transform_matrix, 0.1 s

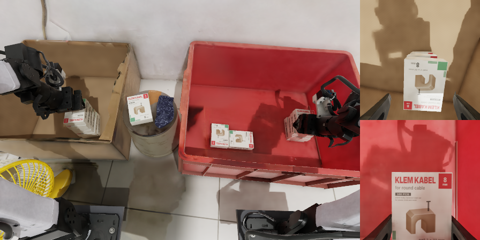R 331 -433 102, 40 -3 -91, -9 -100 0, 69. L 342 373 178, 25 4 -97, 19 -98 1, 83. Camera 46 6 730, 43 1 -90, 3 -100 0
right matrix: 0.911 -0.088 0.404 0.331 -0.082 -0.996 -0.031 -0.433 0.405 -0.005 -0.914 0.102; gripper: 0.069
left matrix: 0.949 0.194 0.248 0.342 0.191 -0.981 0.039 0.373 0.251 0.010 -0.968 0.178; gripper: 0.083

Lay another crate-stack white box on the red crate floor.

right gripper: 0.054
left matrix: 0.949 0.194 0.248 0.342 0.190 -0.981 0.039 0.373 0.251 0.010 -0.968 0.178; gripper: 0.084
